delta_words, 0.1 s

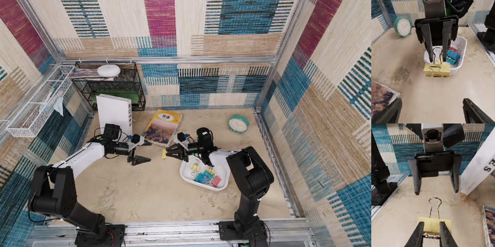R -91 723 414, -99 11 -7, -7 7 100, 19. L -187 722 416, 92 38 8, 8 2 -100, 79. Camera 902, -1 78 63, 100 2 0

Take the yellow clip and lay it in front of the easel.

R left 3 up 13 near 3 tipaway 2 ccw 2 tipleft 3 close 19 L right 5 up 6 near 8 tipnear 2 cw 3 tipright 2 close 1
